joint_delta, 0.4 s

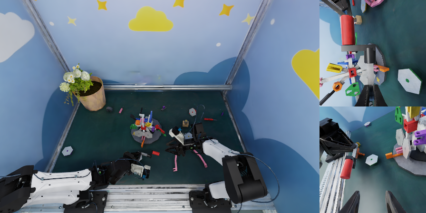R joints 12 80 34 -13 -63 -33, 225 -103 125, 4 92 -39, 91 -20 -37, 36. L joints -69 64 19 11 -30 67, 187 50 121, 73 -50 -46, -43 19 -88, 8. Camera -122 -54 889, 63 0 -77, 0 -100 0

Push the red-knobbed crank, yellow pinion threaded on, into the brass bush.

R630449465632553708501 L508509503516490503492
